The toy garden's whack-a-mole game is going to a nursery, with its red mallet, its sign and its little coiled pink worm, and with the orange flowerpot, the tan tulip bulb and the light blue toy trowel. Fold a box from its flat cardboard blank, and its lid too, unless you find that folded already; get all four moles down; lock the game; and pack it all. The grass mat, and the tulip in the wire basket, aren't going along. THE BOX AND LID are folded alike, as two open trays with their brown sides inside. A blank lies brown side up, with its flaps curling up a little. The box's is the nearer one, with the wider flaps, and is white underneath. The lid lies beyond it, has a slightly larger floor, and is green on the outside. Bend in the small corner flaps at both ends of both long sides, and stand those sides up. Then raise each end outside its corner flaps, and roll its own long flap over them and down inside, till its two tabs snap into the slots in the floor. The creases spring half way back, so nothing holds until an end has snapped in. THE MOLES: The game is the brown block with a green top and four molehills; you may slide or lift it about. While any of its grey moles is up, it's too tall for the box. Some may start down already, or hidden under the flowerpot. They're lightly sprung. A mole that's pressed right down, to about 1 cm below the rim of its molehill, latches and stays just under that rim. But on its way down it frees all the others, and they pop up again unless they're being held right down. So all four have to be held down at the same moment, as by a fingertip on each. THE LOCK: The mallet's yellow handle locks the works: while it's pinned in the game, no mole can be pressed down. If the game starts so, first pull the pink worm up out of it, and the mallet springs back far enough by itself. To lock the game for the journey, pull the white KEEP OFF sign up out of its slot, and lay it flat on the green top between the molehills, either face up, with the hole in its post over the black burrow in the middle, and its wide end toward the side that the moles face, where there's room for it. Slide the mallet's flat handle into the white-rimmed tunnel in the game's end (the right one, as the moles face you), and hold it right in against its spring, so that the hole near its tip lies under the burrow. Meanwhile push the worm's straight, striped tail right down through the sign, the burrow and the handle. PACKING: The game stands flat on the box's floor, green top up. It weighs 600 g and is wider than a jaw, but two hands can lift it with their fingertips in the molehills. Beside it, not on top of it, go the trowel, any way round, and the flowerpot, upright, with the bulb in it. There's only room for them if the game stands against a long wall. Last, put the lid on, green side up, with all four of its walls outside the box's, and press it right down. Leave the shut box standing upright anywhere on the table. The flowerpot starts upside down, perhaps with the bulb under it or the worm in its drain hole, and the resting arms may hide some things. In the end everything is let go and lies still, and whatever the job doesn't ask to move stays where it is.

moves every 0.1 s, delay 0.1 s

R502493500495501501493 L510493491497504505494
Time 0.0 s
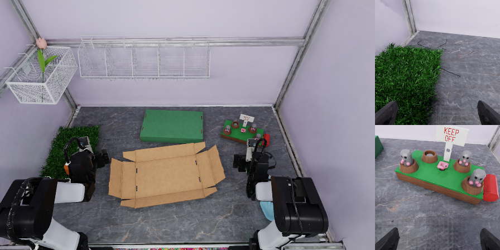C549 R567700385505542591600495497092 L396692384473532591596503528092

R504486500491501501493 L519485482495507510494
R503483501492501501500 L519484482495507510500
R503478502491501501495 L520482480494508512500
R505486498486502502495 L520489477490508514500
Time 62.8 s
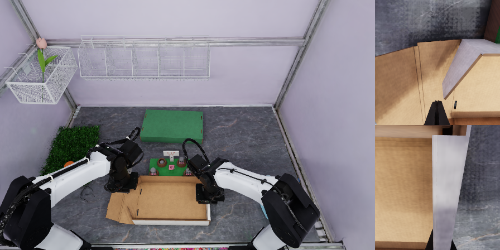C549 R520710332498600499600502499008 L442700340501600502600499499000

R506519500499502496492 L489487489497500501500
R506519499499502496492 L490485491
R506519499499502496492 L492484492
R506519499499502496492 L494485494
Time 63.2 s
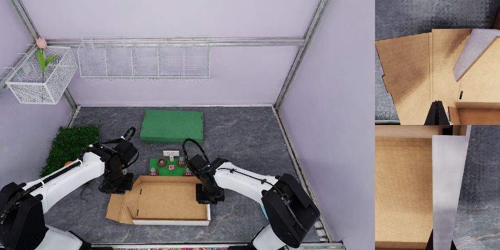C549 R520710332498600499600502499008 L438696336499600499600501501000

R506519499499502496492 L495486495
R506519499499502496492 L495486497
R506519500499502496492 L495487497
R506519500499502496492 L496487497
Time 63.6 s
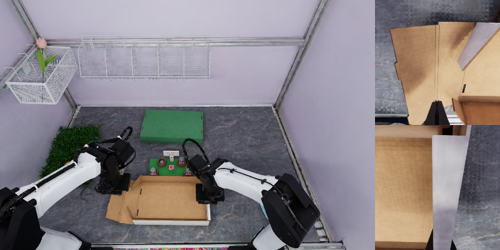C549 R520710332498600499600502499008 L436694335499600499600501501000

R506519499499502496492 L498489498
R506519499499502496492 L499491499
R506519499499502496492 L500493500
R506519499499502496492 L500494501
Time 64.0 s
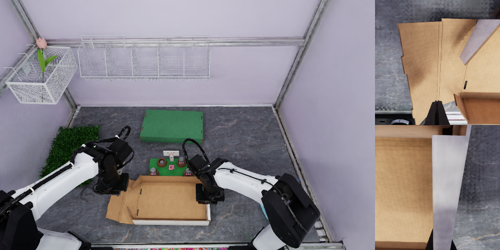C549 R520710332498600499600502499008 L436693334499600498600501500000

R506519500499502496492 L500494501
R506519499499502496492 L501494501
R506519499499502496492 L501494501
R506519499499502496492 L501494501
R506519500499502496492 L500494501
R506519499499502496492 L500494501
R506519499499502496492 L500494501
R506519500499502496492 L501495501
R506519500499502496492 L501495501
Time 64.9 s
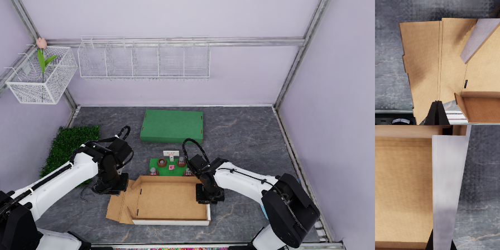C549 R520710332498600499600502499008 L436692334499600499600501500000

R506519499499502496492 L501496501
R506519499499502496492 L501496501
R506519499499502496492 L501496501
R506519499499502496492 L501496501
R506519499499502496492 L501496501
R506519499499502496492 L500496501
R506519500499502496492 L500497501
R506519500499502496492 L500498501
R506519499499502496492
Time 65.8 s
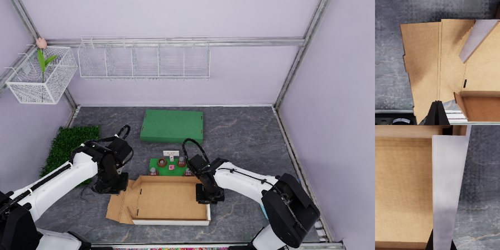C549 R520710332498600499600502499008 L436691334499600499600501500000

R506519499499502496492
R506519500499502496492 L485499500500501495500
R506519499499502496492 L471499500500501490500
R506519499499502496492 L467500499500501490500
R506519499499502496492 L467504495499504488500
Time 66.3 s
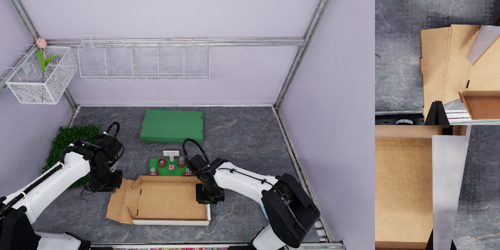C549 R520710332498600499600502499008 L427689336506600502600494506000

R506519500499502496492 L468506494498507486500
R506519499499502496492 L473507493498507486500
R506519499499502496492 L485516493499508487500
R506519499499502496492 L499525493499509487500
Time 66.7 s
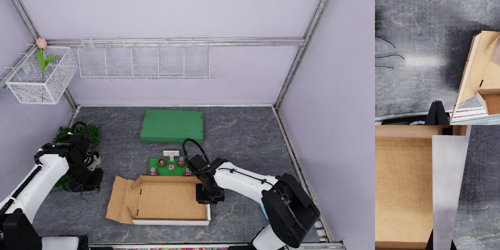C549 R520710332498600499600502499008 L416690336517599501598483507000

R506519499499502496492 L505533494499508486500
R506519500499502496492 L503535500501505486500
R506519500499503496492 L502536503501504486500
R506519499499502496492 L502536504502504486500
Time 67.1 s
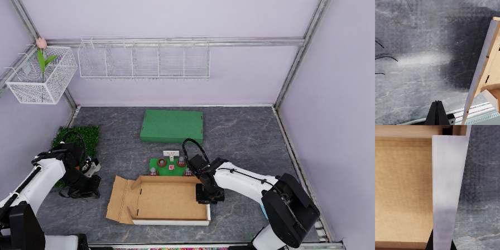C549 R520710332498600499600502499008 L415700333529596498596471503000

R506519499499502496492 L510526505503503484514
R506519500499502496492 L517516504503503482509
R506519500499502496492 L524508504503503480513
R506519499499502496492 L526506502502502479505
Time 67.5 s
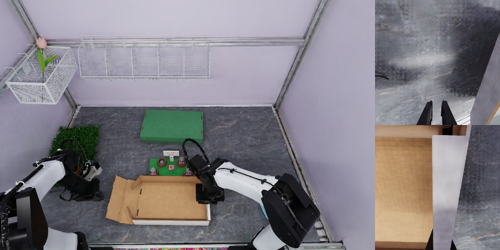C549 R520710332498600499600502499008 L417705335541591499591459500011

R506519499499502496492 L526504499500501477516
R506519499499502496492 L524500497500501475512
R506519500499502496492 L523496498500500474519
R506519499499502496492 L524494496500500473513
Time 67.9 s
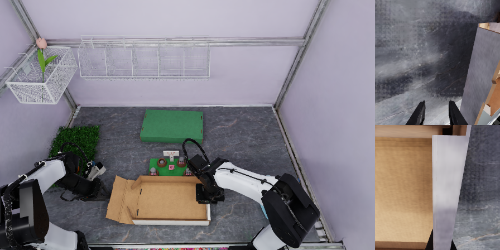C549 R520710332498600499600502499008 L422705336558582500582442500033

R506519499499502496492 L527494495499501473514
R506519500499502496492 L529496494498501473507
R506519499499502496492 L529497493498501473510
R506519499499502496492 L530497493498500473507
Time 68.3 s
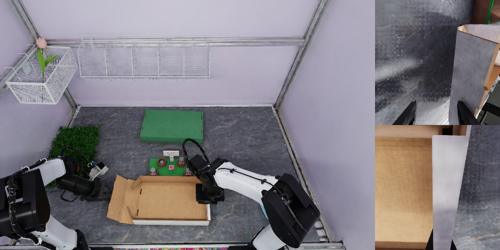C549 R520710332498600499600502499008 L427705336574568499568426498049

R506519499499502496492 L535497493498499474508
R506519499499502496492 L540497494499499475505
R506519499499502496492 L536494496499499484500
R506519500499502496492 L529491498500498492500
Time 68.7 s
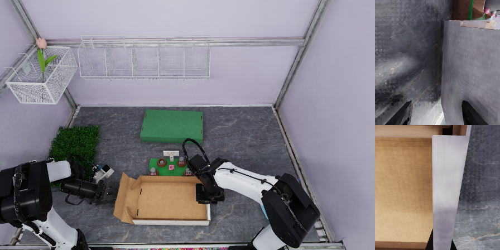C549 R520710332498600499600502499008 L436705334585553497553415498057

R506519500499502496492 L522488500499497498500
R506519499499502496492 L520487500499497501500
R506519499499502496492 L524485499497497505494
R506519499499502496492 L527486497495497510494
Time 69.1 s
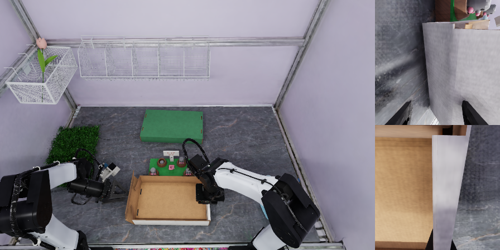C549 R520710332498600499600502499008 L442700336583556499556417495055

R506519499499502496492 L529490496495496511495
R506519499499502496492 L528496497494495511500
R506519499499502496492 L526502500494494510500
R506519499499502496492 L525504501494494510500
